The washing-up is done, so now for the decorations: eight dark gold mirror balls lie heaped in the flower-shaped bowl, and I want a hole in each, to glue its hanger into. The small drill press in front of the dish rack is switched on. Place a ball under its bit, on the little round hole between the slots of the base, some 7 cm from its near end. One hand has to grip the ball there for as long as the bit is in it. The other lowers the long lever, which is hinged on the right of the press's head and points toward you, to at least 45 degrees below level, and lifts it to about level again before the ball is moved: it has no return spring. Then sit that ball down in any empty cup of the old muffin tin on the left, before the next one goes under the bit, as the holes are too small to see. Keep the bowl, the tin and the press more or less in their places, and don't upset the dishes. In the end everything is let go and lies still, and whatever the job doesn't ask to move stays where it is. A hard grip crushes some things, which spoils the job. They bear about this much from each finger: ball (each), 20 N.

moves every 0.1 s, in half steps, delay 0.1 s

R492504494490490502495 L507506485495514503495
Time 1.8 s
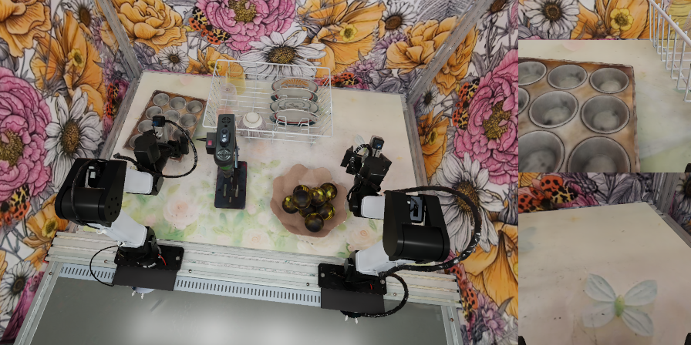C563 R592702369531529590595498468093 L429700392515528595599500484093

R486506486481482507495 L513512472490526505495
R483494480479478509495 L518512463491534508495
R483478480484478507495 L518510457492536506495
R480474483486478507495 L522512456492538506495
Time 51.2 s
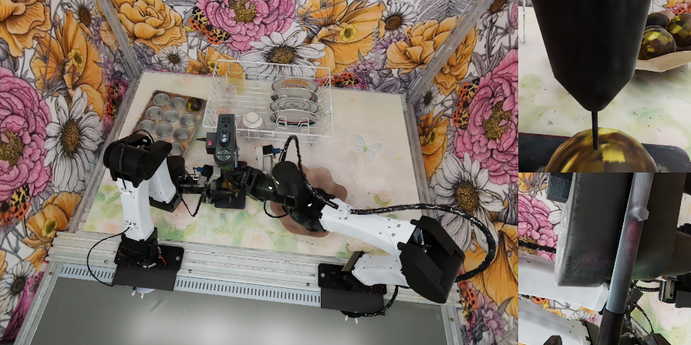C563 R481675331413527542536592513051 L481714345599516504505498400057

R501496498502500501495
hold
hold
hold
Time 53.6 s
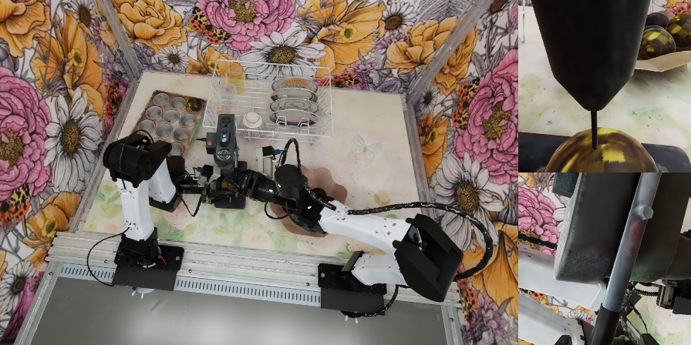C563 R481677331412522541534591523039 L481714345599516504505498400057

R498566499532478493495
R500572500532478490495
R502574501533478489495
R502574504534476484495
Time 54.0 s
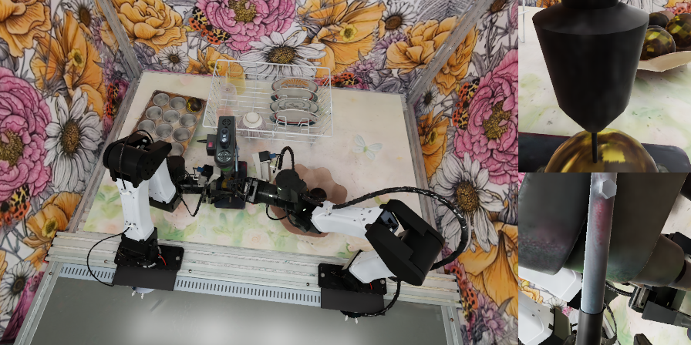C563 R481687332409519536534585540033 L481714345599516504505498400057

R503572505534474482495
R505568507537474479495
R505570510534474476495
R505572515530478473495
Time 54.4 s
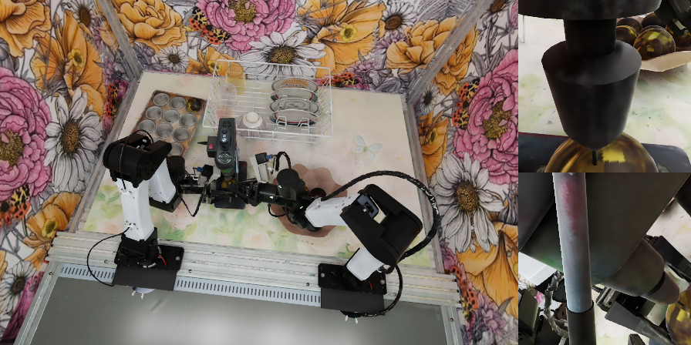C563 R481695335406519530533573559026 L481714345599516504505498400057

R505568522528480474500
R504560520517486477500
R506554518508492481500
R505534507496498483500
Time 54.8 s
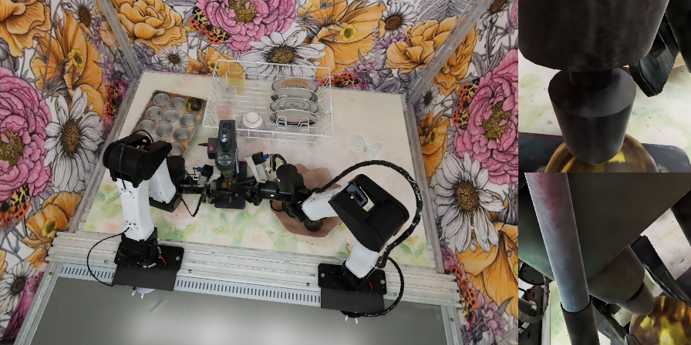C563 R482701339406522525533558574023 L481714345599516504505498400057

R504520498486502486500
R505494491479506490500
R504468485475508495500
R501446480472512502500
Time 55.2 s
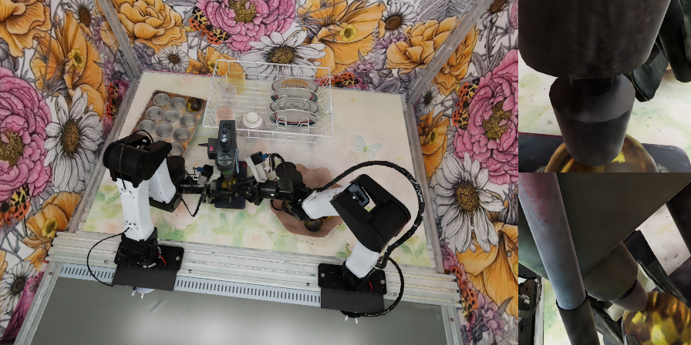C563 R483701338407526525535559573023 L481714345599516504505498400057

R497436476469514508500
R495444469460518513500
R491446461455520516500
R492442459452522519500
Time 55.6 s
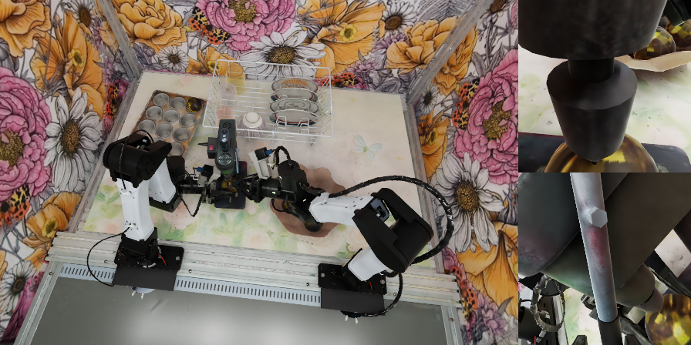C563 R484692336408526531540568561023 L481714345599516504505498400057

R494440461452524519500
R494438466450524518500
R495440469450526515500
R494434476453524515500
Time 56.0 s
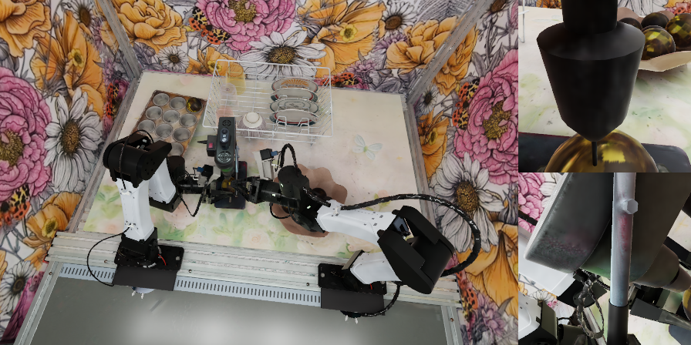C563 R484684331411525537540582541023 L481714345599516504505498400057

R489422482456524515500
R486418488469518515500
R485416490479512516500
R485430493490506515500
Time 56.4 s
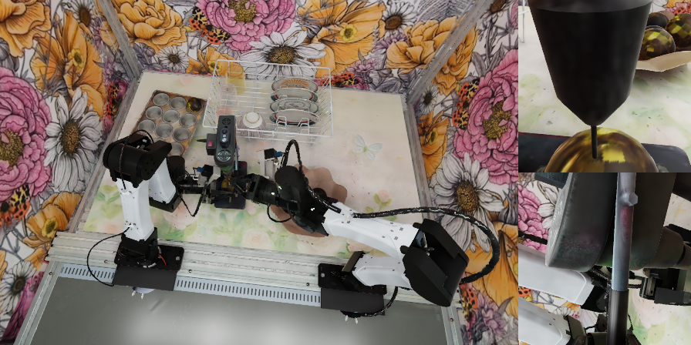C563 R484677329415530543541589519023 L481714345599516504504498400057

R485442493496500515500
R496450489500498506500
R507456485501496498500
R520456483504494493540 L493498496500498500500
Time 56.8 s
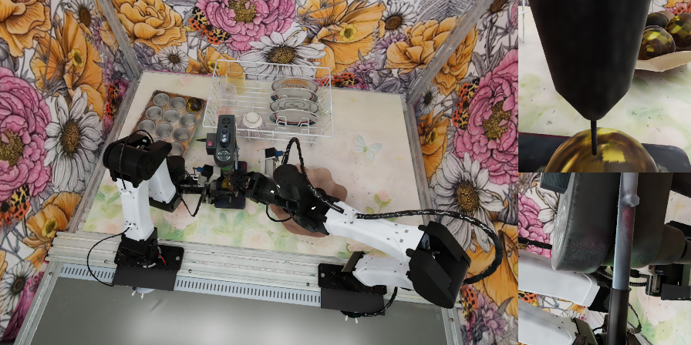C563 R484675329416532544542590514023 L481714345599516504504498400057

R530460483506492487540 L482496493499496502500
R547474482507490477529 L470490493500492503500
R567496483506490465508 L461488496500490503500
R579514481506488456500 L452478507503486500500
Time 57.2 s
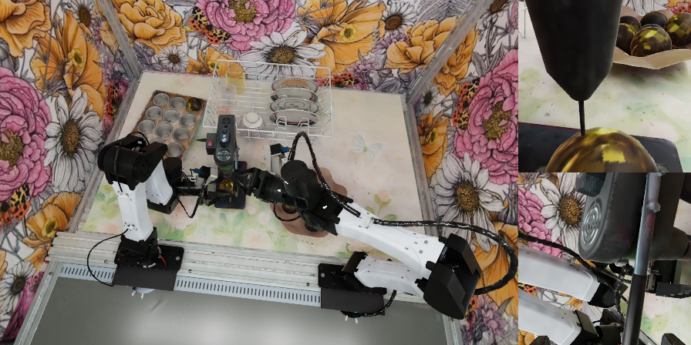C563 R489669327417535543546587519067 L478714343598517506507496400057

R586524476507486451500 L449474514504484498500
R587534474507486448500 L442472525504480498500
R587542472506484447500 L442468535504480498500
R586546470504484446500 L441470544503480500500
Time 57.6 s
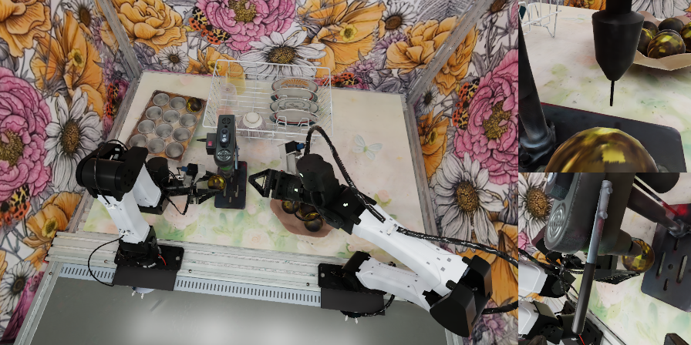C563 R502671327425549544563574525069 L469710346597517518519497402057

R586546470504484446500 L442472550502480501500
R588542470504484446500 L444476557500482503500
R590540471504484446500 L447478560499482502500
R592538476504486446500 L448480561497484503500
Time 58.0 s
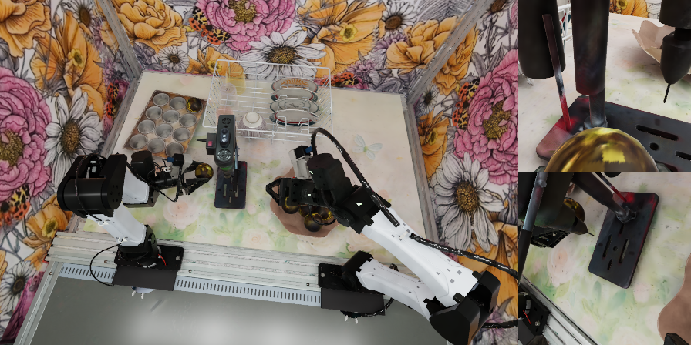C563 R515677325436564542577555532069 L459705355593517531532498405057

R593538474504486446500 L448482564497484503500
R594540475503486444500 L449480567499484507500
R594538475503486444500 L449480569499484507500
R594536475503486444500 L450486571497484510500
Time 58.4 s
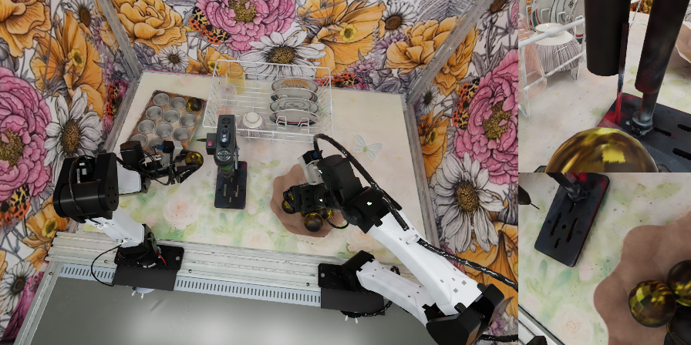C563 R528682323451576543586534538069 L451702365590520539541497409057

R596534474503486444500 L446490575497484513500
R592534476500490448500 L445496580496484515500
R587538474496492452500 L446502582493482515500
R563534475493496465500 L463510555492486512500
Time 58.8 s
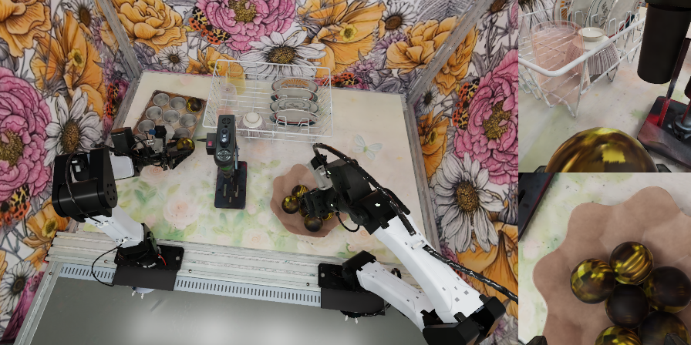C563 R540685323468583545589511544069 L443699377586523545547499412057

R542530475489498475500 L466510552492488512500
R524524475489498485500 L467508551495490512500
R517520477488500490500 L464504561497488513500
R514518478488500492500 L471502546499490510500
